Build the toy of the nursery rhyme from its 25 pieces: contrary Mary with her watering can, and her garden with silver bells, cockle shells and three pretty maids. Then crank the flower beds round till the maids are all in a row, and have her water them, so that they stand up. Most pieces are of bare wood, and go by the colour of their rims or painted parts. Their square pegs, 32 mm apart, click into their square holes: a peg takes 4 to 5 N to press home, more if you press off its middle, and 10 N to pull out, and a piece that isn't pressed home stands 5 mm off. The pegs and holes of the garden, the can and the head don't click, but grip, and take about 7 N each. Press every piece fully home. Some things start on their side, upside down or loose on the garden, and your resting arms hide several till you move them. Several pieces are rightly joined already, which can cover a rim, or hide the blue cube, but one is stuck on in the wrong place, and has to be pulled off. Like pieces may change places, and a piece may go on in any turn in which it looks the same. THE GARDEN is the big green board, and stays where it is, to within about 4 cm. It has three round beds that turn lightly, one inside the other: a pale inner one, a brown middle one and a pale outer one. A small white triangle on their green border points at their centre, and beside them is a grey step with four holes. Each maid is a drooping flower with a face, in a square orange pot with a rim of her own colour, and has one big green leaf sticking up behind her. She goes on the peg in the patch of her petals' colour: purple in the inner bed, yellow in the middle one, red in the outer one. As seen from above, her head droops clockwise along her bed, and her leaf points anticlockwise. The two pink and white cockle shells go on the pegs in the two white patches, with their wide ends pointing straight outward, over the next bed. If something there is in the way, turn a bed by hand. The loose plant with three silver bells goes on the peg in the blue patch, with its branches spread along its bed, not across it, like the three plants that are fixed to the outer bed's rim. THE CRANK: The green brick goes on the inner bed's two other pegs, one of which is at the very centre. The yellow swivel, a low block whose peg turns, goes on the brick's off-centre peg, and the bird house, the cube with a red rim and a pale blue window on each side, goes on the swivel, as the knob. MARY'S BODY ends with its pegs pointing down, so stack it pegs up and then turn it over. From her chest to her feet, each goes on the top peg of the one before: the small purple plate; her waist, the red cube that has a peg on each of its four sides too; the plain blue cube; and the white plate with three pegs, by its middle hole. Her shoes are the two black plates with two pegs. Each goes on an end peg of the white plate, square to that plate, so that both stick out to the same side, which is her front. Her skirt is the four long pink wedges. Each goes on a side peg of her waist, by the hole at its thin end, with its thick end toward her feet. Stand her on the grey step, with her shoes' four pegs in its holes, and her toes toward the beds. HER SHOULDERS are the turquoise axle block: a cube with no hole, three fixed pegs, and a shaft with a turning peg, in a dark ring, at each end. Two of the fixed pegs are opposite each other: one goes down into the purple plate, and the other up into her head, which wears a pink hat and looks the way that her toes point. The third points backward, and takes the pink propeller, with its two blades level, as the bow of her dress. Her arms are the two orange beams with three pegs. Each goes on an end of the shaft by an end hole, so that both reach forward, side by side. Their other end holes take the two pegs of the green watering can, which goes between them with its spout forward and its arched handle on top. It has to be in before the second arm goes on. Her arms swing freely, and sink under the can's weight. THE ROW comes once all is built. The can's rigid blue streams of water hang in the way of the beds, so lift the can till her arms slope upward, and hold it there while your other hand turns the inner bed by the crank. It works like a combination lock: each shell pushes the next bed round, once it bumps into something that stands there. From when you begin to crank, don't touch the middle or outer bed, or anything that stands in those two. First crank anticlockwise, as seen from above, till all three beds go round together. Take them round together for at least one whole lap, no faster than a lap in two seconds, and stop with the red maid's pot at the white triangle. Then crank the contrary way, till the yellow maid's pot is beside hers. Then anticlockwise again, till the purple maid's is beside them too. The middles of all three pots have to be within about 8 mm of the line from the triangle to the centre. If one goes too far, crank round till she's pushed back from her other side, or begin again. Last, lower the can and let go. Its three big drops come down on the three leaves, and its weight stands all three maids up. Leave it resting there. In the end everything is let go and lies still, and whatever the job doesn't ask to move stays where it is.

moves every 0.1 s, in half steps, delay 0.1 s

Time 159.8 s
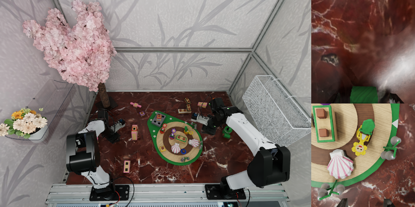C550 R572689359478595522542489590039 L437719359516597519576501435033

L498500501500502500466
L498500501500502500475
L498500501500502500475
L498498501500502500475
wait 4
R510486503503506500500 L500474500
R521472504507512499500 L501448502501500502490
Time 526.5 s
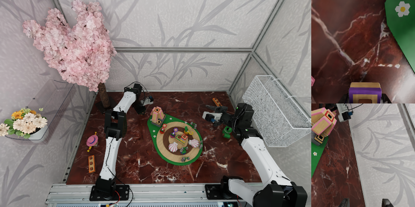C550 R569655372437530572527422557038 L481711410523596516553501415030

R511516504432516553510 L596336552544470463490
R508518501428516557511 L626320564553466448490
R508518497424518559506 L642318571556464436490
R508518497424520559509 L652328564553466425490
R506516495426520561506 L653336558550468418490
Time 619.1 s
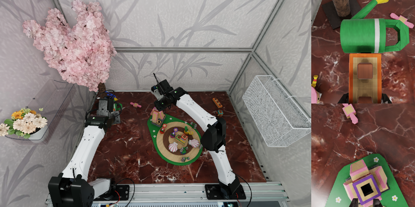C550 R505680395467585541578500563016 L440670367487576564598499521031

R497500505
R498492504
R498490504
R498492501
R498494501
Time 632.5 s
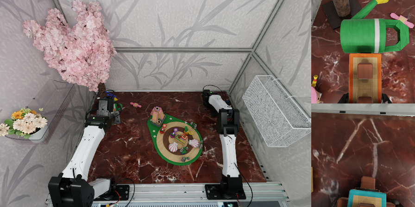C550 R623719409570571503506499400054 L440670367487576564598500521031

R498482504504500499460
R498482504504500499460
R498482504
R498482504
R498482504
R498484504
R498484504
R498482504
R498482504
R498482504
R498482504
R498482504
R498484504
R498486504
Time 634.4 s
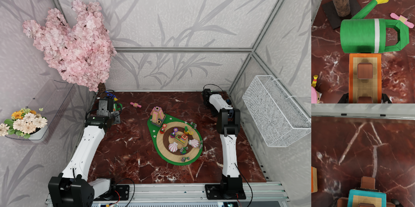C550 R623716409570572504506500400054 L440670367487576564598500521031

R497474500500498500490
R496450498
R471410502499482508490
R448376508498468514490
R410374515495446519490
R379388521493430523490
R361426520489418521490
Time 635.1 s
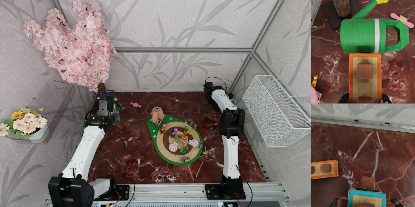C550 R611693411560577522529504404054 L440670367487576564598500521031

R357460516485412520490
R360484513485410517490
R360484519490410516490
R360478519497408512490
R356470517501408512490
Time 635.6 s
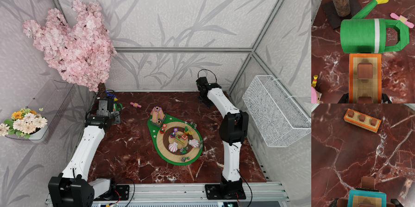C550 R588687410538584539570501428054 L440670367487576564598500521031

R355468510507406509490
R355466510512406509490
R357468503515406506490
R356464501519406505490
R357462496524408504490 L506500495501496492490
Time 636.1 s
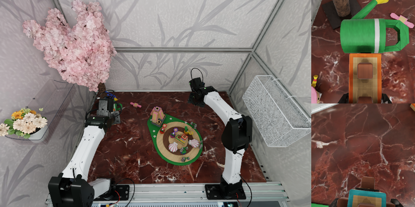C550 R562682406506584555598505481054 L440670367487576564598499521031

R356460488527408505490 L511500491503494485490
R358456481531408504490 L519500482505488471490
R360454477532408502490 L529500475506484459490
R364452469538408503490 L533498471507482451490
R366452465541410504490 L538498470505480445490
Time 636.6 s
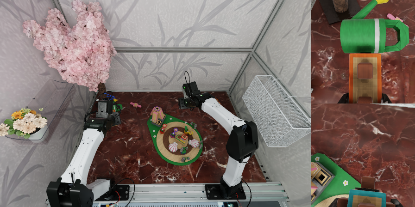C550 R541677399478577559595505529054 L443670364493575566595485527031

R369452456544410504490 L541500471501480443490
R372448453548412503490 L542502472500480442490
R376448445552412505490 L542506469497480441490
R378446438553412506490 L542508467496480442490
R386448432556414507490 L545506467494480441490
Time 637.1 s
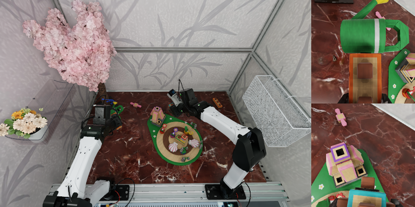C550 R521672384447565555565490575054 L449669358509573568579453539031

R389446427559416507490 L547504469494482441490
R396452419561416510490 L549506469492482441490
R401452413563418512490 L551504470490484442490
R408458409564420513490 L553502471489486440490
R413460403568420515490 L556502471489486440490
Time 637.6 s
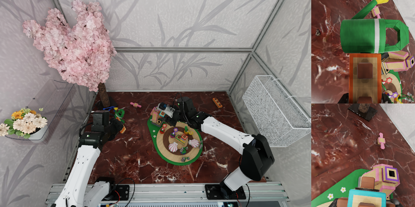C550 R506670366424551541525466590054 L455670352523570568554433551031

R423468402566424517490 L559502472486488440490
R431474402566428519490 L561502475484488441490
R442488413560436519490 L564502478482490441490
R450498423553444519490 L567502478482492441490
R461502447541458516490 L573508483478492443490
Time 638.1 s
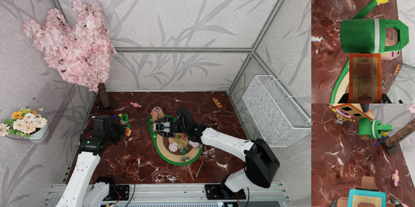C550 R499673350411539524497442582054 L463672348538566565528425560031

R468504466531468517490 L580512488477492444490
R475492487521480514490 L587518498477496452490
R478490497513488513490 L587522508479498460490
R479492499507490509490 L574518513485498471490
R480498498505490506490 L558512516491498482490
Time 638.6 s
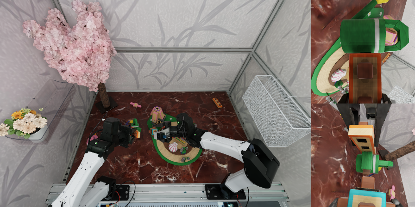C550 R497673347408532521493433574054 L479677346553563556508430571031

R482502496502490506490 L533496512499498488490
R482502496501490504490 L516486510502500493490
R482504496501490504490 L508488507
R482504496501492504490 L508492504
R483504498501492504490 L508492504
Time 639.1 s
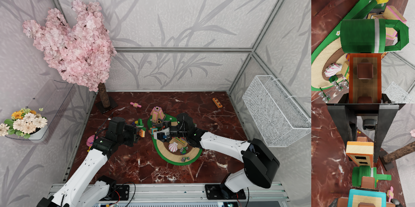C550 R497673347408532520493433573054 L481676347555562557506430571031

R483504498501492504490 L508492504
R483504498501492504490 L507492502
R482504496501492504490 L507494502
R483504498501492504490 L507492502
R485502497501492504490 L507492502
R486498495501492504490 L507492502
R486498495501492504490 L507492502
R488500497501494504490 L507492502
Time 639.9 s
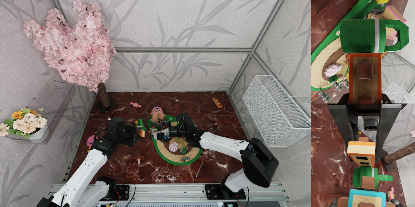C550 R497673347407532520492432573054 L481676347555562557506430571031

R488498497501494504490 L507492502
R488500497501494504490 L507492502
R488500497501494504490 L507492502
R488500497501494504490 L507494502
R488502497500494503490 L507494502
R488502497500494503490 L507494502
R488502497500494503490 L507494502
R488502497500494503490 L505494503
R488502497500494503490 L505494503
R488502497500494503490 L505494503
R490500497501494502490 L505494503
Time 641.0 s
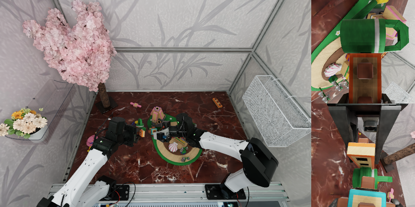C550 R496674347407532519492433573054 L481676347555561557506429571031

R490496497 L505494503
R493490498 L505494503
R494488499 L505494503
R496488501 L505494503
R496490501 L505494503
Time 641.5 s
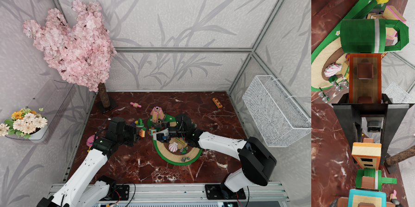C550 R496675347407532517491433574054 L481676347555561557506429571031

R496490501 L507494502
R496490501 L514496502498500497490
R497490502 L521498501492500496490
R497490502 L526500500489500496490
R497490502 L525496503489500496490
R497490502 L517492502495498497490
R497490502 L511490501
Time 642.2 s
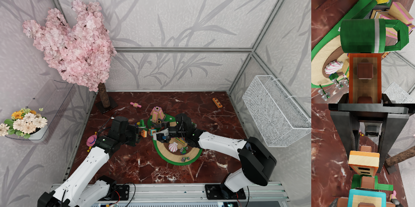C550 R495674347407531517491433573054 L485677347556563554504433574031

R497492502 L506492501
R497494502 L506492501
L506492501
L506492501
L506492501
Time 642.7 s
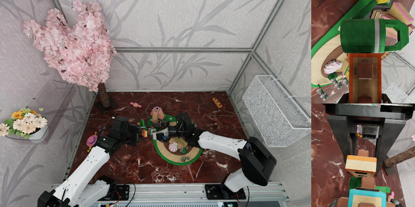C550 R495673347406531517491432573053 L485677347555563554504434575031

L506492501
L506492501
L506492501
L506492501
L506492501
L506494501
L504498499
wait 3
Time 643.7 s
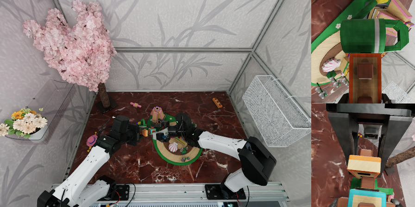C550 R495673347406531517491432573053 L486676347556563554503433574031

hold
L491496502501500502490
L484488502502500503490
L484488502
L487494500
L493502498
L498506497
L502506499
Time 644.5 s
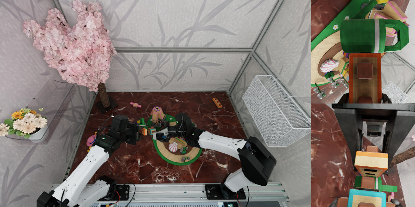C550 R495673347406531517491432573053 L485674348555563555504432574031

L504508499
L503506500
L502504499
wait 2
L504504502503500500490
L508504504504502502490
L510506503
L507506505
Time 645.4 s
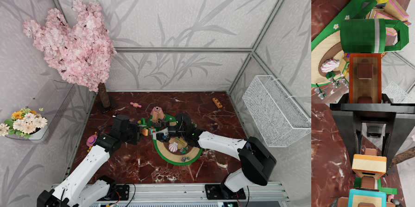C550 R495673347406531517491432573053 L486675348556563555505432573031

L502506503
L500508503
L501506502
L501506502
L501508502
L500508500
L500508500
L500508500
L500508500
L500508500
L500508500
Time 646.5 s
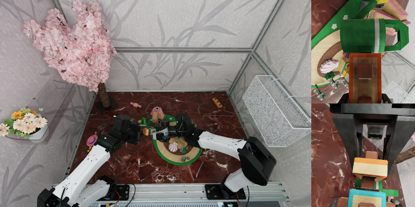C550 R495673347406531517491432573053 L486674348555562555505431572031

L500508500
L500508500
L502506499
L500506497
L500504497
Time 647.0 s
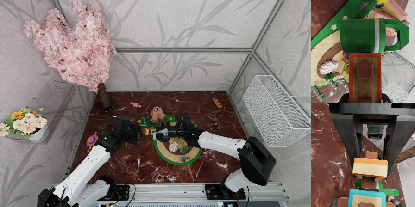C550 R495674347407531517491432573053 L486675349555562556505431572031

L500504497
L500504497
L500504497
L500504497
L500504497
L499504498
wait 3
L500504500
L501504502
L503504500
L503504500
L503504500
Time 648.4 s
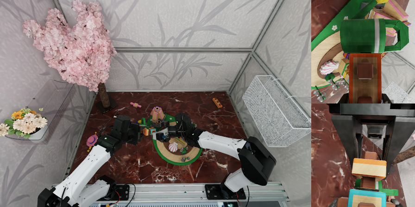C550 R495674347407531517491432573053 L486676349555562556505431572031

L503504500
hold
hold
hold
hold
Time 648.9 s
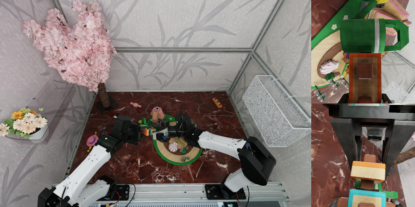C550 R495674347406531516491432573053 L487676349556562555505431572031

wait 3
R494484492502496506490 L507504499499502498490
R486470486506490511490 L516506498
R479454476508486514490 L520506497498506497490
R473440465510480520490 L522506493498508497490
R467426458516472523490 L525506493496514495490
R462412448521464527490 L527504492495520497490
R463414450519466531490 L525508490497518492490
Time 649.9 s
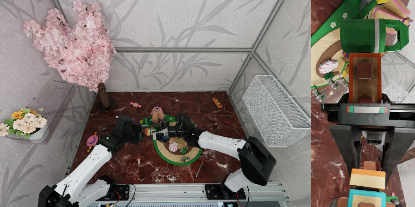C550 R495673347406530516491432573053 L489676349556562555505431572031

R465416449516468536490 L523506487499514488490
R464416447514472534490 L523506484500510490490
R463416443512476531490 L522512480498504494490
R462414441515476526490 L522510480496506501490
R461410444517476522490 L522508483492508506490
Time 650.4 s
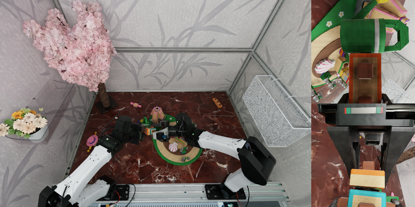C550 R495673347406530517492432573054 L489676349556559558503429570031

R462410448520472522490 L524506486491514505490
R462410451523466523490 L525498490491520502490
R473432465518478519490 L518498494496514498490
R481456479508488517490 L509500493499508496490
R488476484503492510490 L502502493500504497490
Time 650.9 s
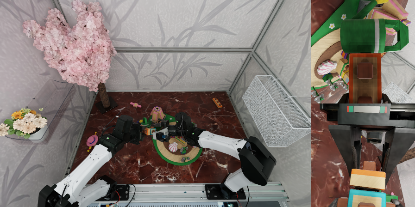C550 R495673347406531516490432572054 L488676349555562556505431572031

R495492494499498506490 L496506495500502500490
R495492494 L496506495
R495494494 L498506494
R495492494 L499506493
R495492494 L499506493
R495492494 L498506494
R495492494 L498506494
R495492494 L499506493
R495494494 L499506493
R497494492 L499508493
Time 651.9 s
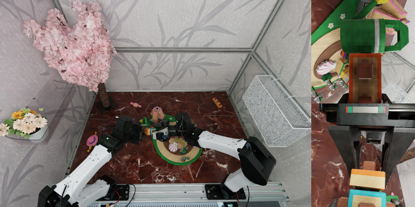C550 R495673347406530516491432573054 L489675349555561557504430571031

R496494495 L498508494
R496496495 L498508494
R496496495 L499508496
R496496495 L498508494
R496496495 L498508494
R496496495 L499508496
R496496495 L499508496
R496496495 L499508496
